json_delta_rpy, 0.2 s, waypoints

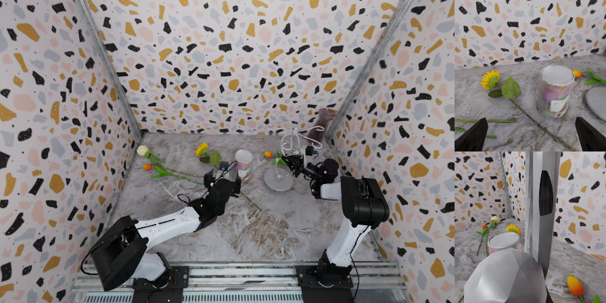R 441 -204 183, 59 81 3, 80 -59 -8, 12. L 337 73 199, 95 -16 -27, -16 -99 0, 97. Camera -124 88 885, 65 -3 -76, -1 -100 3

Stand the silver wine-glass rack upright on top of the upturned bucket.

{"right": {"position": {"x": -1.8, "y": -0.8, "z": 123.7}, "rotation": {"roll": -0.5, "pitch": -5.2, "yaw": 0.6}, "grip": 0.00}, "left": {"position": {"x": 0.0, "y": 0.0, "z": -0.1}, "rotation": {"roll": 0.1, "pitch": 0.0, "yaw": 0.1}, "grip": 1.00}}
